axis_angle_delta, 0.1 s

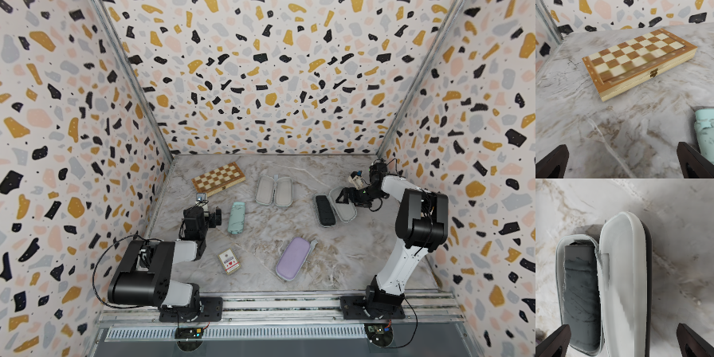R 397 -300 65, 26 42 -87, 10 -91 -40, 91. L 351 304 82, 89 9 -44, 6 -100 -7, 94. Camera -145 62 870, 64 -2 -77, -1 -100 1

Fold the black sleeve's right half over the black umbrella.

right position: -0.2 3.4 2.6; rotation: -0.90 -0.44 0.04 3.6; gripper: 9.2
left position: 0.0 0.0 0.0
